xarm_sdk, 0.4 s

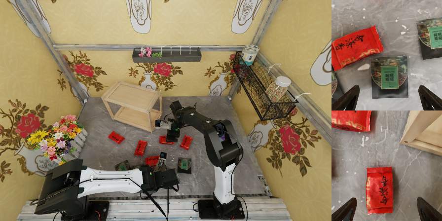R 369 -75 64, 5 42 -91, 100 -9 1, 91. L 142 -36 54, 43 -15 -89, -27 -96 3, 91. Camera -60 -61 799, 64 0 -77, -1 -100 -1
right.set_servo_cartesian([369.5, -75.0, 63.5, 179.3, -24.9, 85.0])
right.set_gripper_position(850)
left.set_servo_cartesian([141.9, -36.5, 54.0, 177.9, -26.7, -14.5])
left.set_gripper_position(850)

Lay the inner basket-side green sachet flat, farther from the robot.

right.set_servo_cartesian([364.6, -71.9, 62.8, 181.1, -25.2, 84.9])
left.set_servo_cartesian([142.9, -27.7, 48.0, 180.5, -25.9, -15.7])
